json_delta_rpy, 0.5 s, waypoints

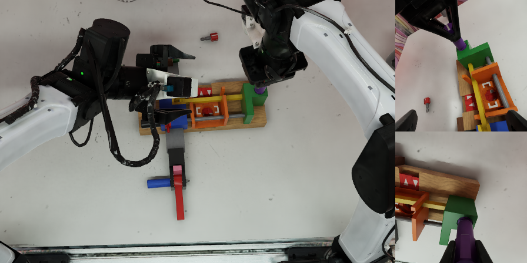R 332 -160 129, -1 0 -100, 29 -96 0, 21. L 322 -16 130, 17 -86 -49, -90 7 -44, 91. Camera 0 0 854, 31 -5 -95, -3 -100 4

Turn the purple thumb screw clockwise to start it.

{"right": {"position": {"x": 1.9, "y": -2.1, "z": -4.0}, "rotation": {"roll": -0.1, "pitch": -0.1, "yaw": -59.6}, "grip": 0.00}, "left": {"position": {"x": -0.1, "y": -0.1, "z": 0.9}, "rotation": {"roll": 0.1, "pitch": 0.3, "yaw": -0.1}}}
